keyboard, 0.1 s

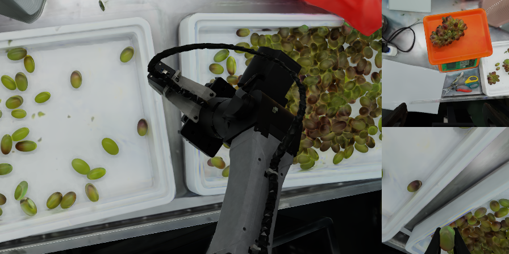R 405 959 -2, 3 100 5, 59 -5 81, 17. L -300 668 -114, -1 88 47, 100 -2 4, 93. Camera 1054, 39 92 -2, 92 -39 0

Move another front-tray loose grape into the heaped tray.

R> d13 f1 w1 x1
